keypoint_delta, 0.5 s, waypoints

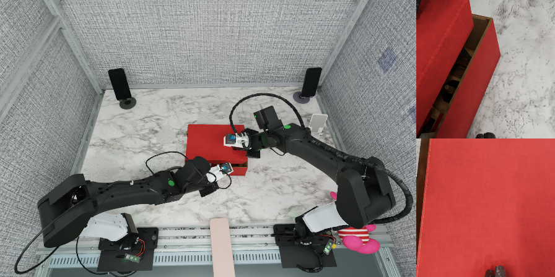R 104 730 436, -61 76 22, 1 -28 96, 0. L 34 757 331, 63 65 43, 37 24 -90, 0. Camera 856, 0 84 55, 100 0 0

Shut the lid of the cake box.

R502520499512509497513510498 L500500500504501497500498505
